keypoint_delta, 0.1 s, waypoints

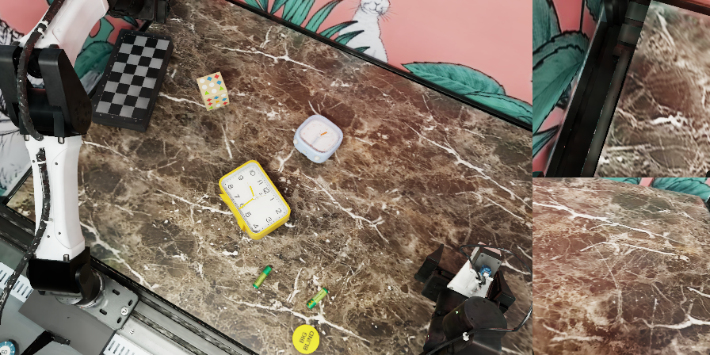R 366 670 70, 54 41 74, 84 -20 -50, 96. L -277 682 663, 11 82 57, 98 -1 -18, 90. Camera 753, 0 94 33, 100 0 0

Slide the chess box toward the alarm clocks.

R500500500 L499519496497499501506500501
